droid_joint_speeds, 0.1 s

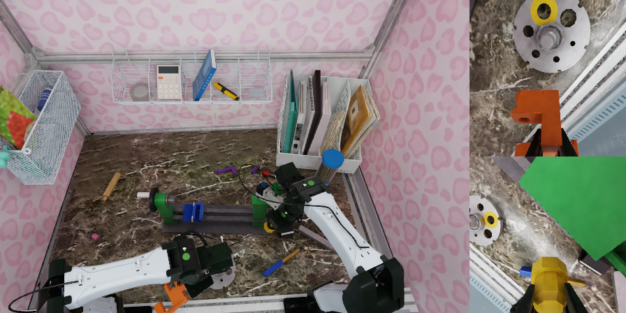R joints 18 79 69 -72 -15 -18, 225 -183 155, 2 29 -96, 61 -76 -22, 28. L joints -75 88 74 -76 -5 -17, 84 56 138, 8 3 -100, -85 -52 -8, 14. Camera -88 -45 979, 57 -3 -82, -5 -100 0

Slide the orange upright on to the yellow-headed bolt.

[0.00, 0.00, 0.00, 0.00, 0.00, 0.00, 1.00, -0.16, 0.19, 0.20, -0.09, -0.10, 0.50, 1.00]
